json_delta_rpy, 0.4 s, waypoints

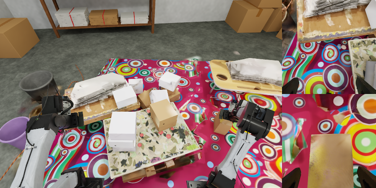R 467 -590 157, 54 -17 -83, -30 -95 0, 91. L 243 364 424, 55 13 -82, 22 -98 0, 92. Camera -128 1 1026, 68 3 -73, 3 -100 -2

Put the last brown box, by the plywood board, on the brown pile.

{"right": {"position": {"x": -0.3, "y": -2.3, "z": -12.2}, "rotation": {"roll": 0.0, "pitch": 0.5, "yaw": -1.8}, "grip": 1.00}, "left": {"position": {"x": -0.2, "y": 0.0, "z": 0.0}, "rotation": {"roll": 0.0, "pitch": 0.1, "yaw": 0.0}}}
